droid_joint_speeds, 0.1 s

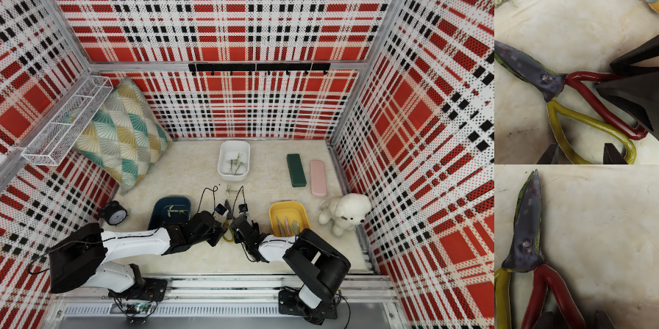R joints 53 95 32 14 20 27, 266 -50 16, 64 28 -72, 32 -94 -9, 28. L joints -53 84 34 3 -7 -15, 233 27 54, 49 -47 -74, -60 -79 10, 30. Camera -72 -103 892, 61 5 -79, 8 -100 0

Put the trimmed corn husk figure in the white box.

[-0.29, -0.15, 0.47, -1.16, -0.84, -1.16, 0.68, -0.05, -0.03, -0.04, 0.18, 0.22, 0.02, 0.66]
